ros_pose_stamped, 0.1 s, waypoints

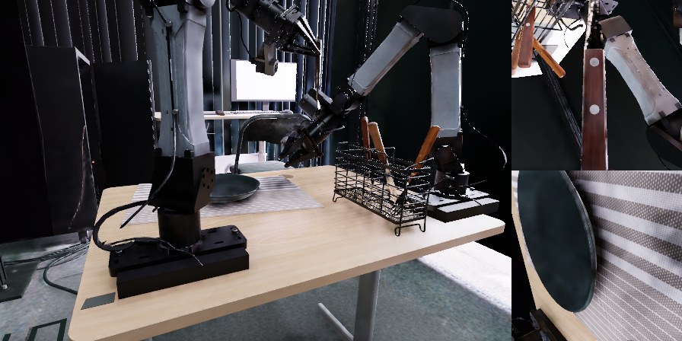R 272 -20 85, 7 78 -62, -8 -61 -78, 27. L 133 -3 352, -39 -72 -57, 60 -67 44, 14. Camera -423 365 249, 89 -38 -24, -39 -92 0
right_pose: {position: {x: 0.2723, y: -0.0202, z: 0.0852}, orientation: {x: -0.898, y: 0.051, z: -0.013, w: 0.436}}
right_gripper: {position: 0.0270}
left_pose: {position: {x: 0.1332, y: -0.0029, z: 0.3517}, orientation: {x: 0.857, y: 0.225, z: -0.315, w: 0.340}}
left_gripper: {position: 0.0145}

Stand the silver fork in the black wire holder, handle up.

right_pose: {position: {x: 0.2722, y: -0.0204, z: 0.0842}, orientation: {x: -0.898, y: 0.055, z: -0.010, w: 0.437}}
right_gripper: {position: 0.0262}
left_pose: {position: {x: 0.1146, y: -0.0351, z: 0.3537}, orientation: {x: 0.830, y: 0.248, z: -0.384, w: 0.318}}
left_gripper: {position: 0.0000}
